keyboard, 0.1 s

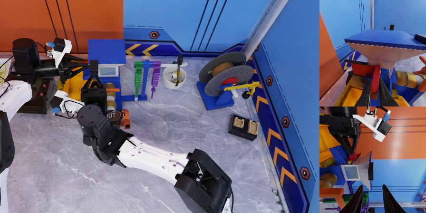R -112 590 424, -14 1 99, 1 -100 1, 35. L -167 666 545, 94 10 34, 34 -3 -94, 16. Camera 847, 12 85 51, 99 -14 0

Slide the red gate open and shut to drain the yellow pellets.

R> x1 L> w2 x4
